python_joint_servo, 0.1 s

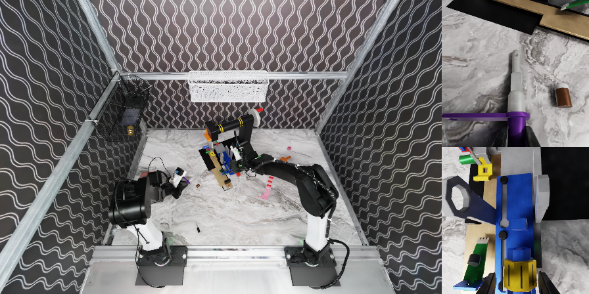R joints 36 113 78 -16 -2 14, 409 -3 88, 48 39 -79, 43 -89 -18, 39. L joints 12 98 27 19 43 37, 332 256 21, 57 -58 -58, -67 -74 7, 16. Camera -125 62 900, 63 0 -78, 0 -100 0
right.servo_j([0.623, 1.975, 1.358, -0.287, -0.037, 0.247])
right.gripper.move(0.039)
left.servo_j([0.204, 1.719, 0.478, 0.326, 0.757, 0.640])
left.gripper.move(0.016)

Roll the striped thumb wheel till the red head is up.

right.servo_j([0.674, 1.994, 1.420, -0.360, 0.139, 0.203])
right.gripper.move(0.038)
left.gripper.move(0.000)
